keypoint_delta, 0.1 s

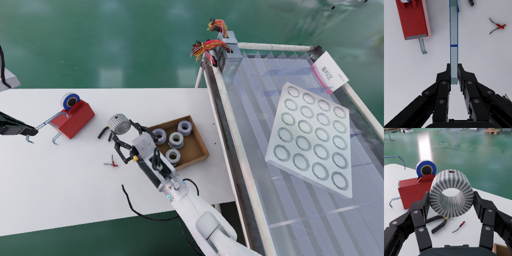R -153 522 266, -68 13 73, 73 1 68, 62. L -392 497 221, 17 97 16, 82 -5 -57, 10. Camera 717, 14 87 47, 99 -15 0

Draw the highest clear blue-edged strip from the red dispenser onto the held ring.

R500500500512501511488500489 L529494517501499498511500493
